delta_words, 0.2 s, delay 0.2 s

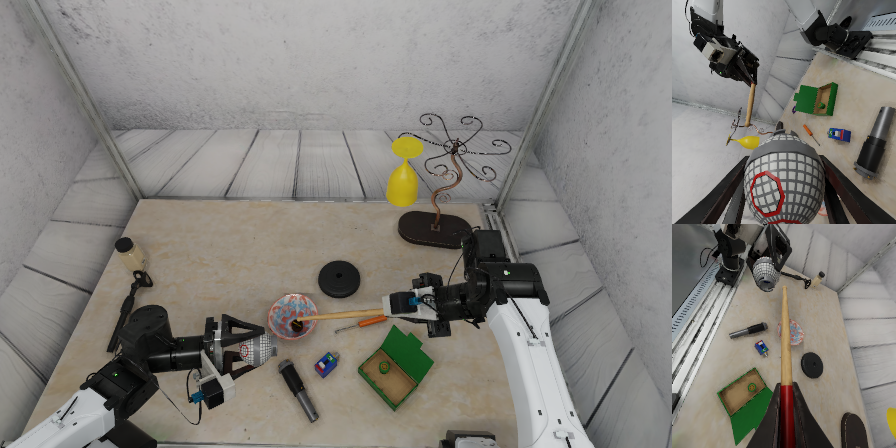R 98 617 337, -79 58 19, -8 -40 91, 12. L -150 679 298, 97 16 17, -8 91 -41, 64. Camera 895, 0 75 66, 100 1 0

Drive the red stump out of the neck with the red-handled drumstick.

R right 1 up 3 away 3 cw 1 close 12 L left 9 down 47 near 16 tipnear 10 ccw 2 tipleft 21 close 11
